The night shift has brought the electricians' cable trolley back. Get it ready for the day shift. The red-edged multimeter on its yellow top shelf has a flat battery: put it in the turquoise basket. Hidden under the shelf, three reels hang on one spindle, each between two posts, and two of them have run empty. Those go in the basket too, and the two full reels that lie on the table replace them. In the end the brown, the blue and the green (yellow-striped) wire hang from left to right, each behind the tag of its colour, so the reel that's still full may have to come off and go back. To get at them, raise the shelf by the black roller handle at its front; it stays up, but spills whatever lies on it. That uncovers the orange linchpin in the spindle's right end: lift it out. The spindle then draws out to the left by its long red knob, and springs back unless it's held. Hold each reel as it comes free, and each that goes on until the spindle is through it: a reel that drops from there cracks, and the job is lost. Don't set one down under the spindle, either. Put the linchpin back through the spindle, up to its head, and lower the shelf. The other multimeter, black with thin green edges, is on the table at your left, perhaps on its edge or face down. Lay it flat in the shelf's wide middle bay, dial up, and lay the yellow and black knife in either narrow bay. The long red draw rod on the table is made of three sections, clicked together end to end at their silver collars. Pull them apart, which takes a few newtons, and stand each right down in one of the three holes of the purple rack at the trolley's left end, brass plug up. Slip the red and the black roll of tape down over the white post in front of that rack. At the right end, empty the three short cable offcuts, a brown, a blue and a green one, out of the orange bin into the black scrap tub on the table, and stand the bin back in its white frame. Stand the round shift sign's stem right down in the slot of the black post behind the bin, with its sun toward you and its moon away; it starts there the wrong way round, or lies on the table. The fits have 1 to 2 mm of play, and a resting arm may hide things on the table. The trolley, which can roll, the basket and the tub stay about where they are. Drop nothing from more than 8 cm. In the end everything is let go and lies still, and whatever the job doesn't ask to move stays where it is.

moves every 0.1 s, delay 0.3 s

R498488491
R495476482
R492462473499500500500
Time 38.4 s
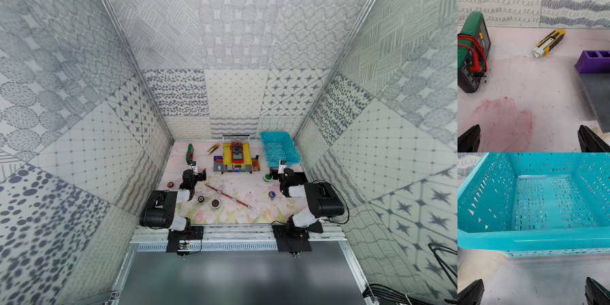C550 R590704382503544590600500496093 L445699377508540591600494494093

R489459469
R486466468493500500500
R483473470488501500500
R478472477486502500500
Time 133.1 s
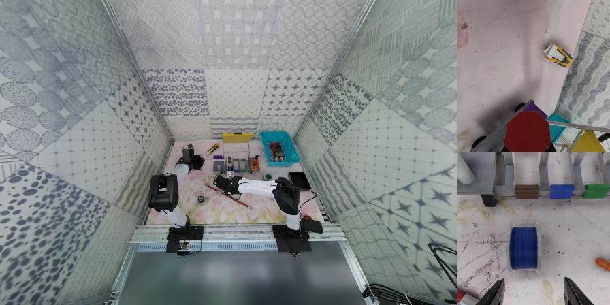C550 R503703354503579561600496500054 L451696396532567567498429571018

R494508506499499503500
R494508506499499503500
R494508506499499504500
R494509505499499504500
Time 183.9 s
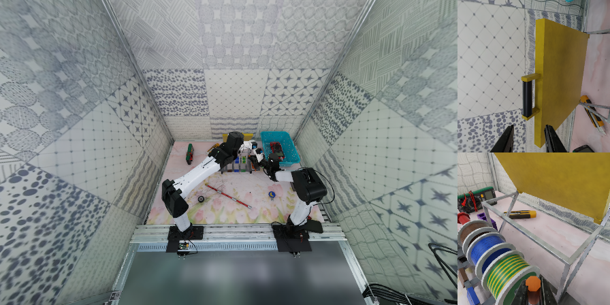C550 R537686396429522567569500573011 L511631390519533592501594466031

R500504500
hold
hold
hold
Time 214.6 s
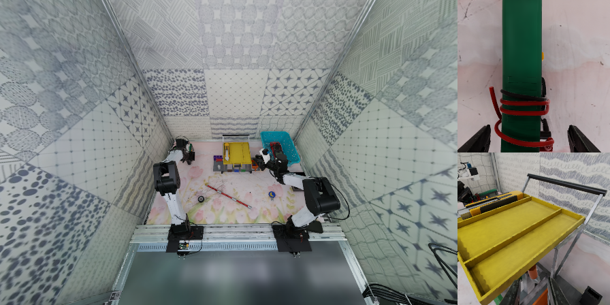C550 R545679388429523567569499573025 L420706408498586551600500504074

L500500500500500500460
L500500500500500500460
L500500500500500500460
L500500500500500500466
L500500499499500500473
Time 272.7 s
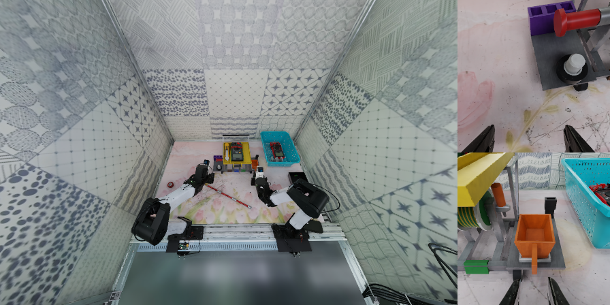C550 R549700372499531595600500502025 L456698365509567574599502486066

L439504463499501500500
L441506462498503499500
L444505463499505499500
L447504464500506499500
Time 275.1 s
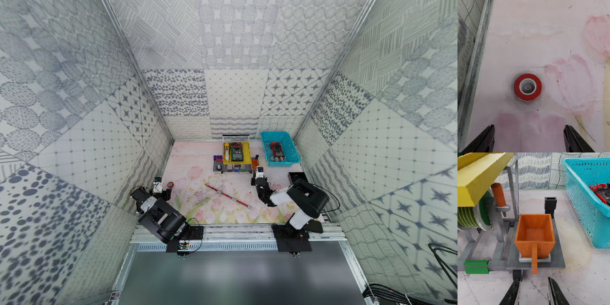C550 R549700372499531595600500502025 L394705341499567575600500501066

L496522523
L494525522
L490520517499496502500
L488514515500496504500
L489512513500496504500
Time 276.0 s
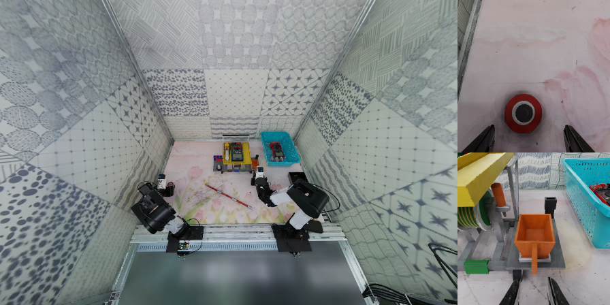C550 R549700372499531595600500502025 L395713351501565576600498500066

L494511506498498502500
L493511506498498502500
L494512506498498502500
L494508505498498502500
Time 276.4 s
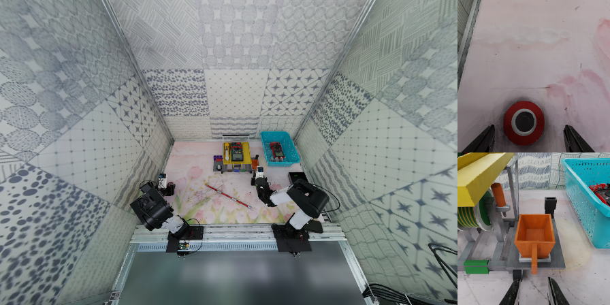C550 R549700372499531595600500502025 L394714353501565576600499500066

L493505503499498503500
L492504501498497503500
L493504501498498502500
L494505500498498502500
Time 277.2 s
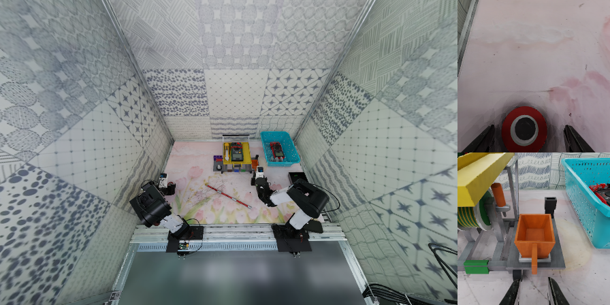C550 R549700372499531595600500502025 L394717354500566575600499501066

L497499501
L498499501
hold
hold
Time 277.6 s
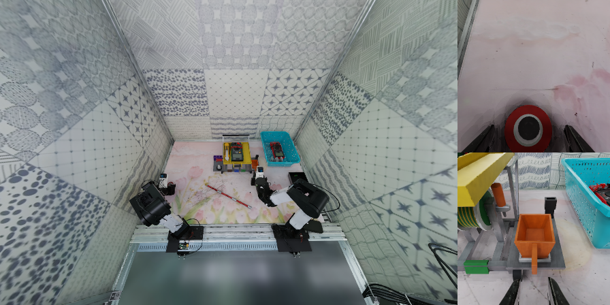C550 R549700372499531595600500502025 L393718354498567574600500502066

hold
L501500500500500500493
L501500500500500500493
L501500500500500500486
L500500500500500500486
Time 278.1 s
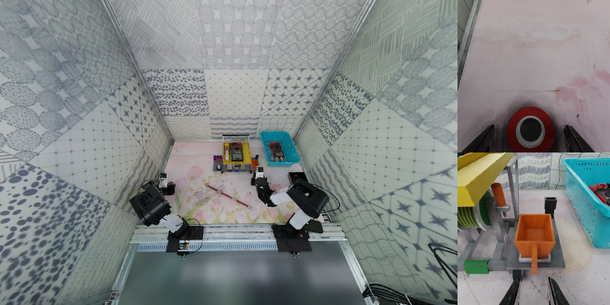C550 R549700372499531595600500502025 L393717354498567575600501502064

L500500500500500500486
L500500500500500500486
L500500500500500500486
L500500500500500500486
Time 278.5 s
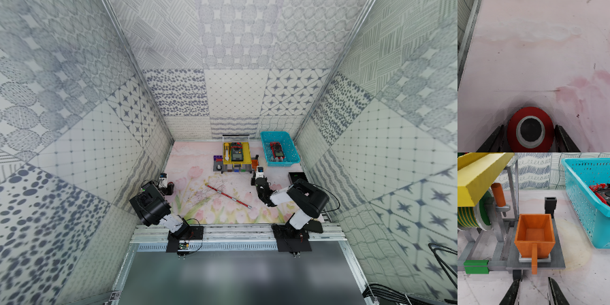C550 R549700372499531595600500502025 L393717354498567575600501502044

L500500500500500500486
L500500500500500500493
L500500500500500500493
R506499494492501500540 L501488500500500500493
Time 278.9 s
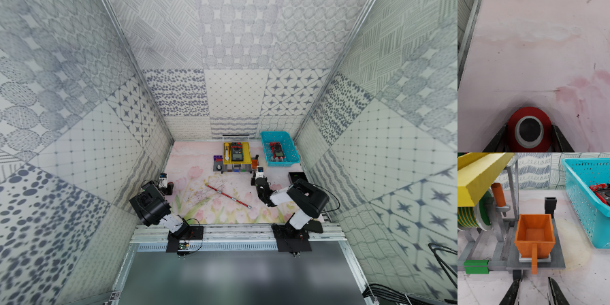C550 R549700372499531595600500502025 L393717354498567575600501502041

R512497487485502501540 L501476500
R519494476473503502525 L509465502500501499490
R524496468463505503505 L517458505
R529506459454504502500 L541468510500503495490
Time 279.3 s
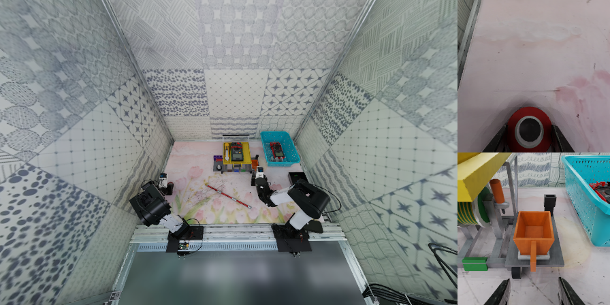C550 R550700370499536593600499501065 L393716354498567574600500502041

R534518448446504500500 L560480513498504492490
R538525439442503499500 L572488516497505490490
R537521433441503499500 L574492515497503490490
R534515430442502501500 L571493515497501490490
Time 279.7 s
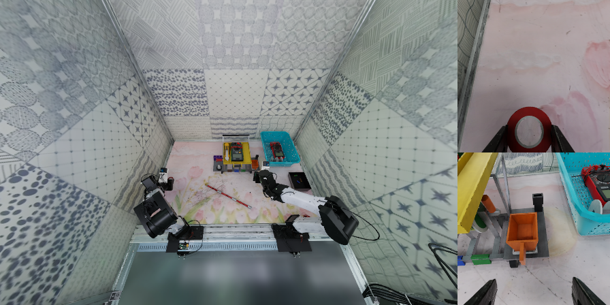C550 R556691366500560580600506496069 L402703360502564577600501496041

R532509429443502502500 L568491516497499491490
R528511433447502503500 L565489518498498492490
R524512435451500503500 L563483522500498493490
R514519448464498502500 L561478528502498493490
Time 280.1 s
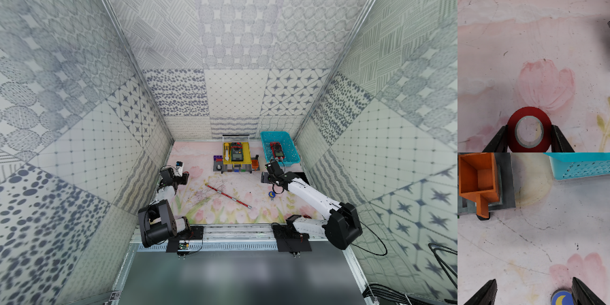C550 R567692355502588547599504488069 L426700367515564575599494485041

R506524463476497502500 L561478530502498493490
R500517476487497502500 L562480530502498493490
R500511483491498501500 L563479530503499493490
R499504489495498501500 L555483528503498494490
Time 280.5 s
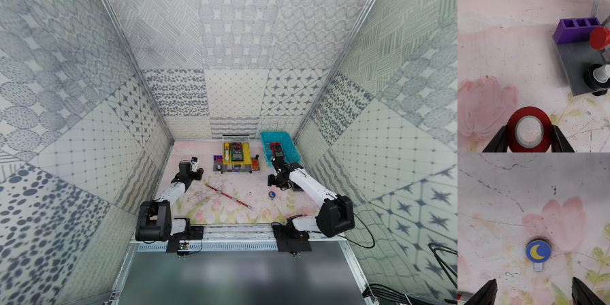C550 R574697342501600509599500483069 L452696373525565572597486478041

R500502491496498500500 L547488525503498494490
R500502492496498500500 L528503518503496496490
R500502492496498500500 L514515512503496497490
R501502492496499500500 L503512508503496499490
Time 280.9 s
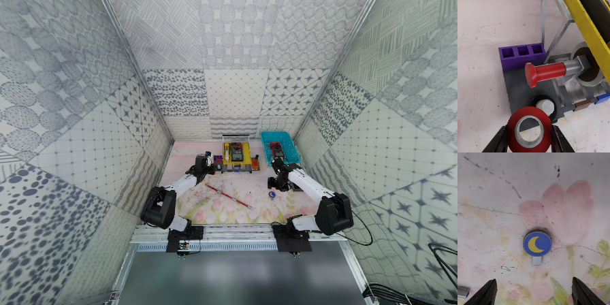C550 R574700339500600503599501484069 L476692381534563570594480473041

R501502493496499500500 L498506505502497499490
R501502494497500500500 L498499503503498500490
R501501496 L499498502503498500490
R501501498 L498499502
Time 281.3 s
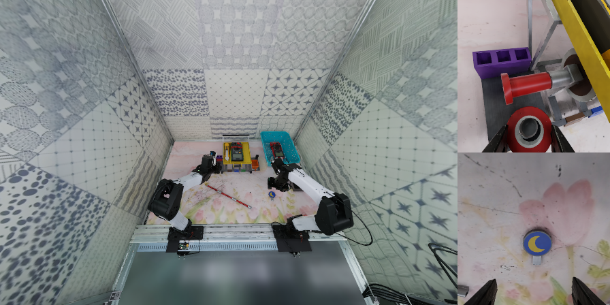C550 R574700338500600502599501486069 L480697384533562571594478475041

hold
hold
hold
hold
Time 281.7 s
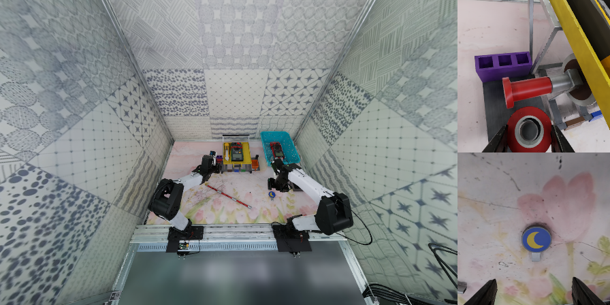C550 R574700337500600500599500486069 L480696385533560573594478476041

hold
hold
hold
L500500498498501501490
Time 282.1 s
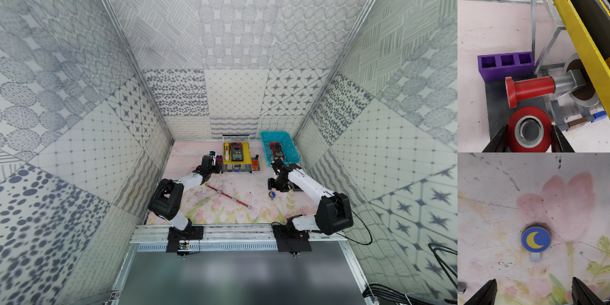C550 R574700337500600500599500486069 L480696385532560573595478476041

L500500497497501502490
L500500497497501502490
L501499498
L501498500
L501500501
L501502501
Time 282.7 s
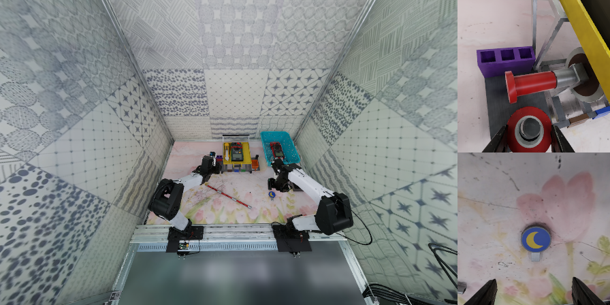C550 R574700337500600500599500485069 L479698384532562572595479476041

L501505501
L501505501
L501505500
L504504499499501500490
L506504498
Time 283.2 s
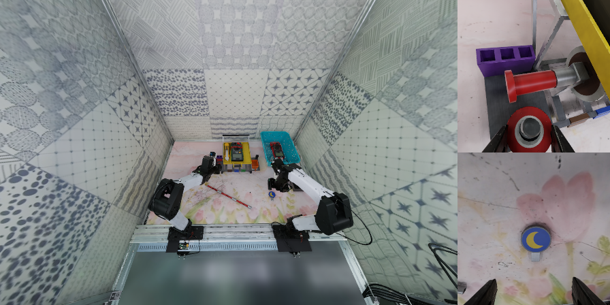C550 R574700337500600500599500485069 L480698384532562572595479476041

L506503499
L506504498498502499490
L507505498498502499490
L507506498498503500490
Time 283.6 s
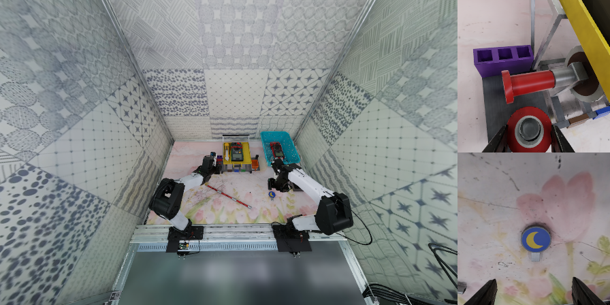C550 R574700337500600500599500485069 L480698384531562572595480476041

L506507497497503501490
L505507497497502505490
L504507497497502509490
L504507497497502508490
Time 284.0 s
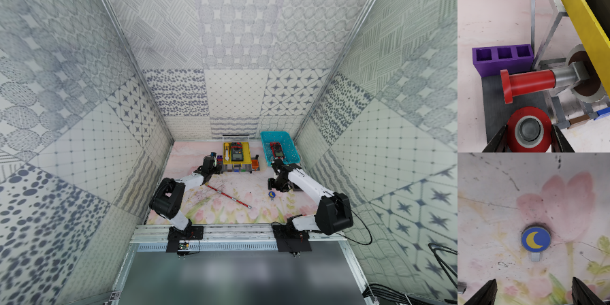C550 R574700337500600500599500485069 L480699384531562572595480477041

L504506497497503506490
L503505496497503503490
L503505497497503502490
L504505497497503502490
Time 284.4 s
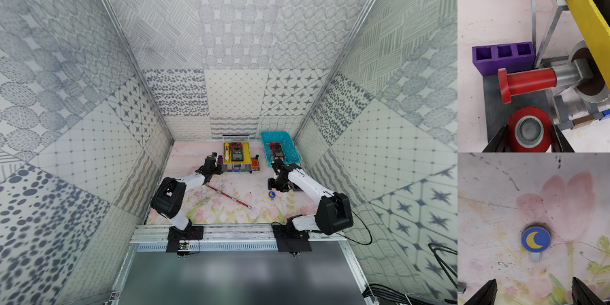C550 R574700337500600500599500485069 L481700384527564572596485478041

L504504497497503502490
L503504497497503502490
L503503497498502501490
L503503497
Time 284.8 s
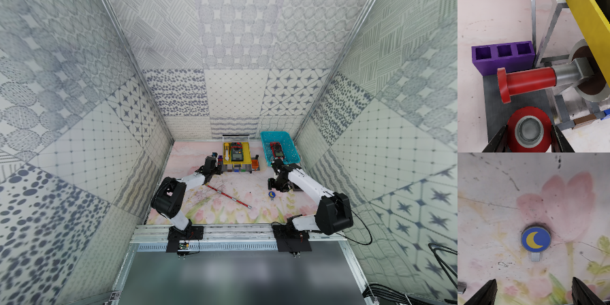C550 R574700337500600500599500485069 L481700384526564572596486477041

L503503497
L503503497
L503503497
L503503497
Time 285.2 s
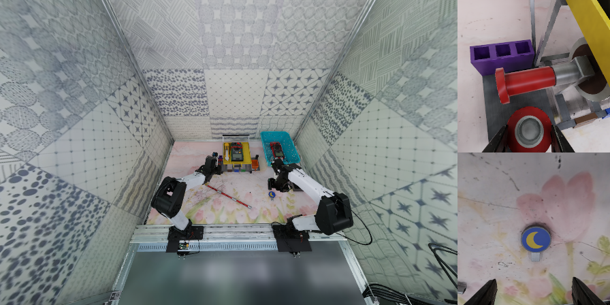C550 R574700337500600500599500485069 L481700384526565571596487477041

L502503497
L502503497
L502502497
L502502497
L502503497
L502502497
L502502497
L502503497499501502490
L503503497499501504490
L503504498499500508490
L502505498499500511490
L501506499500500511490
L500506500500501510490
L500505500500501507490
L500503500499501504490
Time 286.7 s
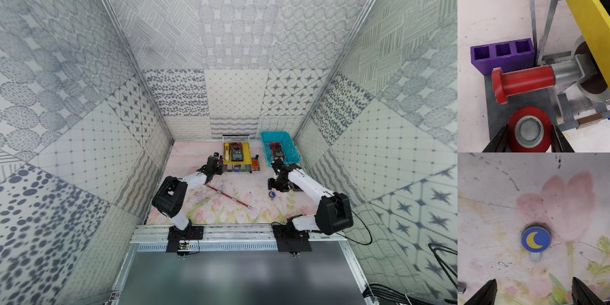C550 R574700337500600500599500485069 L481701384519567572597496478041

hold
hold
hold
L500501500500500501515
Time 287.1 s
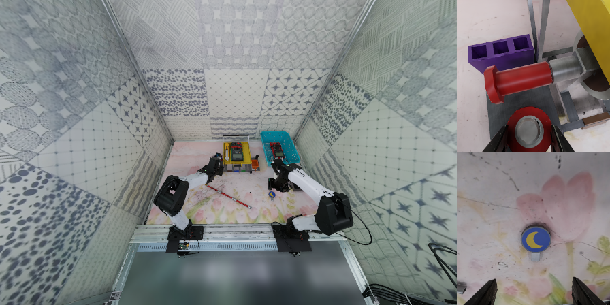C550 R574700337500600500599500485069 L481702384517568572597500477041

L500500500500500501515
L500500501500500501510
L495496506502498500500
L496494507503498500500
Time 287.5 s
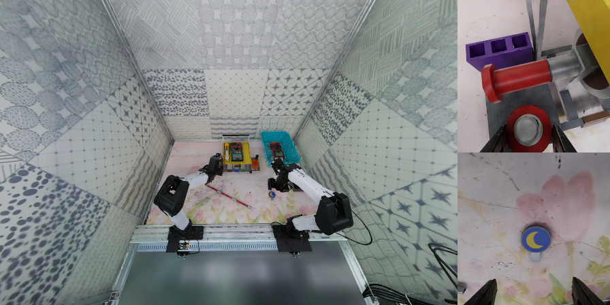C550 R574700337500600500599500485069 L482703383517569570597501476049

L496493508504498499500
R501512500500501500500 L494486500504498499500
R503525501500503500500 L493480493504497499500
R503534501 L491473486504497499500
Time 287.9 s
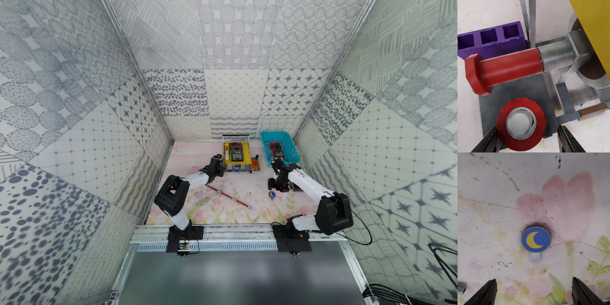C550 R574700337500600500599500485069 L482704382517571569597501474055

R502534505 L489469482504497499500
R499524509503501500500 L488473487504496499500
R498517511504501501500 L487479488502496500500
R497512511504501501500 L487484487501495501500
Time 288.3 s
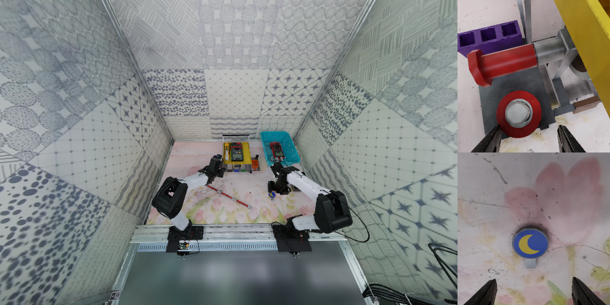C550 R576708334501600497599499484069 L482701379519570569596501473055

R498511507 L487485486501495501500
R499509505 L488485490502495500500
R499509504 L487489496503495500500
R499509503 L487492499503494501500
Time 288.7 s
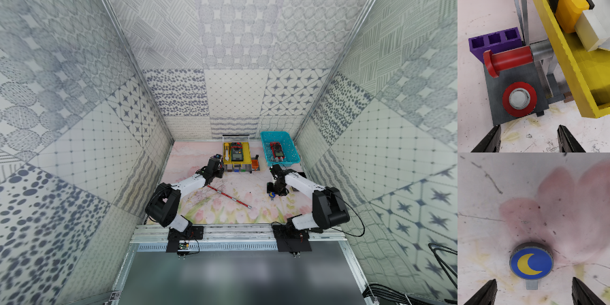C550 R576715336500600499599500484069 L482695374521570569596500471055

R499509503 L488494500502494501500
R499509503 L489492501503494500500
R499509503 L489491502504494500500
R499510502 L490490503504494500500
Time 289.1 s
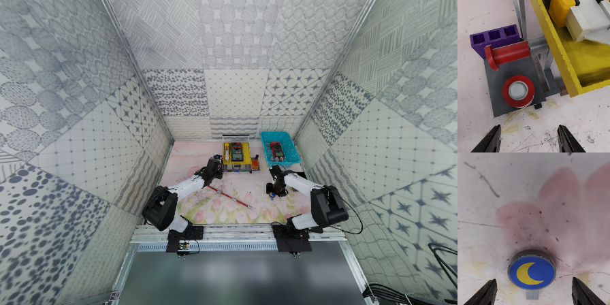C550 R576717336500600499599500483069 L482694372520570568596500471055

R500507502 L491491503504495500500
R499504502 L493493503503496500500
R499502503 L495497502
R500501502 L498499502
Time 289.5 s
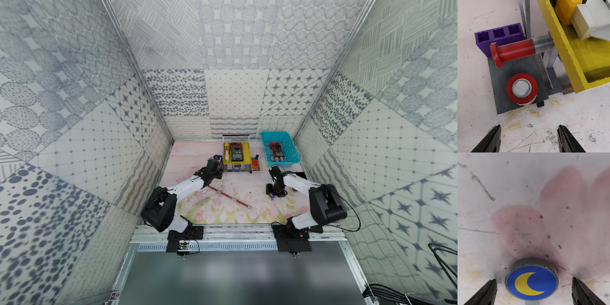C550 R576719336500600499599500483069 L480693372519570569596500474055

hold
hold
hold
hold
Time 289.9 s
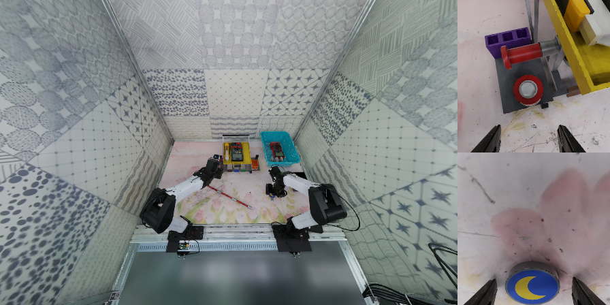C550 R575720337500600500599500483069 L479692373517569571597501476055

hold
hold
hold
R499500501500500500493
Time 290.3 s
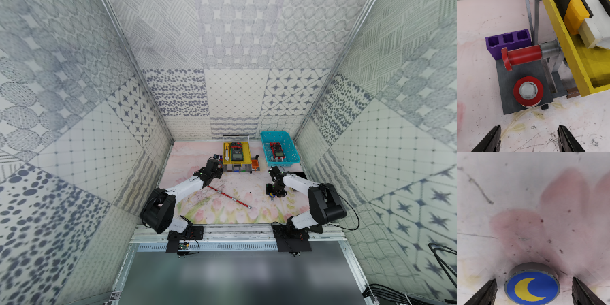C550 R576720337500600500598500483069 L479692373517568571597501476055

R499500501500500500493
R499500501500500500486
R499499501500500500486
R499499501500500500486
R499499501500500500486
R499499501501499500486
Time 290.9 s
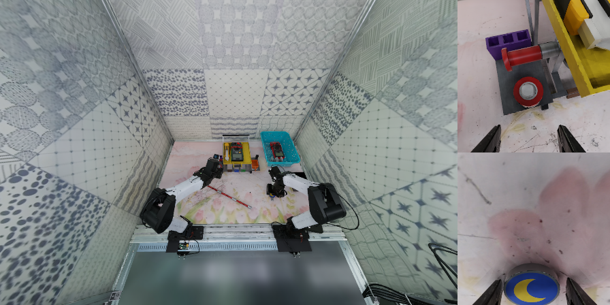C550 R576720337500600499598500482051 L479692373517568571597501476055

R499499502501499500486
R500499502501500500493
R500499501500500500493
R498486501501500500493 L504493496506507499493
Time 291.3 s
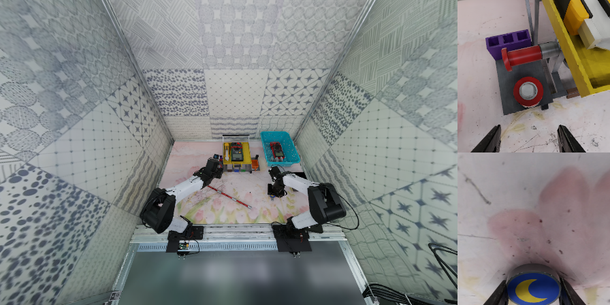C550 R576720337500600499598500482045 L479692373517568571597501476055

R497474502 L508485493513513499493
R489461507503504502490 L513473487522522498486
R481453508504508504490 L518459487531528496486
R468448513506516507490 L523449488537533495492
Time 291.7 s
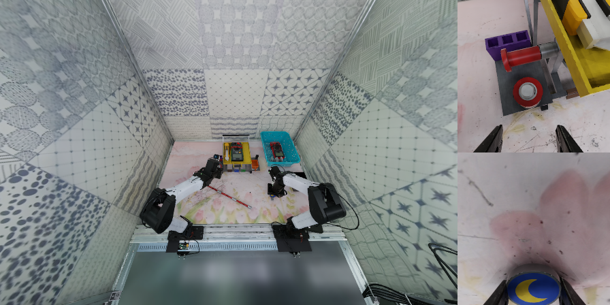C550 R575718338500600500598500482045 L479692372519566572596502473048

R458446517507523510490 L526445488540535495500
R452444521508528512490 L528443487541537495500
R451444523508531513490 L530441483542538495500
R451445524508532513490 L530441480543539495500
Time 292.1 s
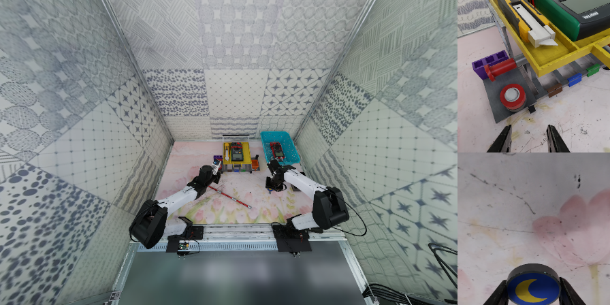C550 R566702345495599509596508473045 L483684366543544579585508449035

R453448525507533512490 L530440475544539494500
R454450526507534511490 L531445475542537495500
R456449529508535511490 L531453475538535496500
R458449530509535510490 L534465484528526497500
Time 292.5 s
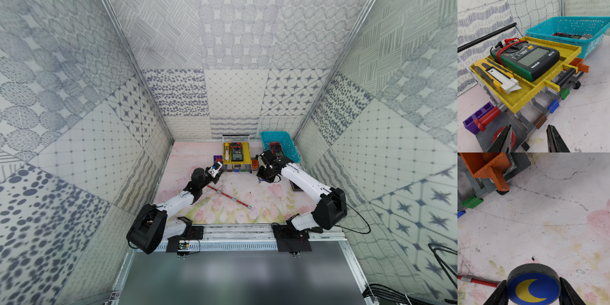C550 R547683354483596524583527452045 L490670363571514570565526429035

R460449531510535510490 L535469494521517497500
R469458527508531508490 L526474498514510498500
R478467522507527506490 L515482497509505498500
R494483513504519502490 L504490498506502499500
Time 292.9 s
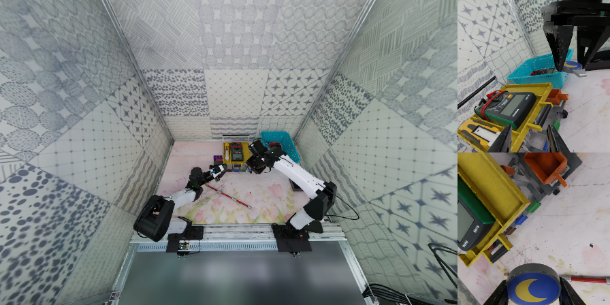C550 R529664364479590538561543434045 L500662360587495549546544423035

R504495506502513499490 L502495499503501500500
R509501502500508497490 L502497500
R507501502501505497490 L502498500
R505500503502503497490 L502498500
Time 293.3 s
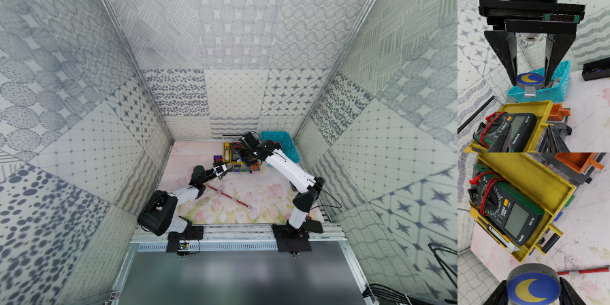C550 R522656369480586547544550426045 L503658360589491546544548424035

R504499504502502497490 L502498500
R503500503502501498490
R501500502
hold
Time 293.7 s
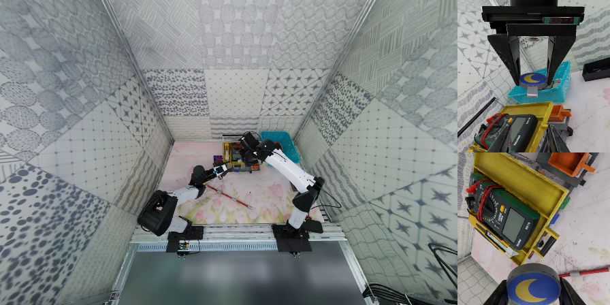C550 R523656369483587547542550424045 L503658360589490545544550425035

L500502500
hold
hold
hold
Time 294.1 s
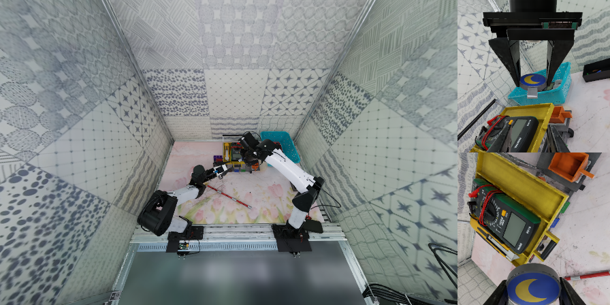C550 R524656370485586548542550424045 L503657359589490545543550425035

hold
hold
L510498504
L520496508
